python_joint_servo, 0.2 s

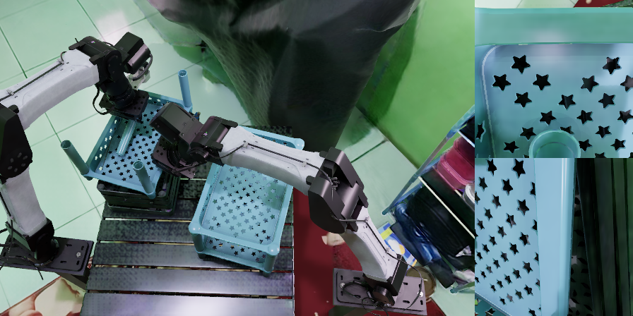R joints 67 128 116 -43 -7 80, 203 134 139, 11 57 -82, -15 -80 -58, 12. L joints -27 106 93 -71 0 -17, 330 230 136, 9 -5 -99, -19 -98 3, 21. Camera -216 -87 984, 48 5 -88, 11 -99 0
right.servo_j([1.173, 2.229, 2.018, -0.755, -0.120, 1.391])
right.gripper.move(0.012)
left.servo_j([-0.470, 1.854, 1.618, -1.234, 0.005, -0.290])
left.gripper.move(0.021)

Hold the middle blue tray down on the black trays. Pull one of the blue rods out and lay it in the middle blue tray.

right.gripper.move(0.000)
left.servo_j([-0.469, 1.863, 1.577, -1.232, -0.014, -0.287])
left.gripper.move(0.016)
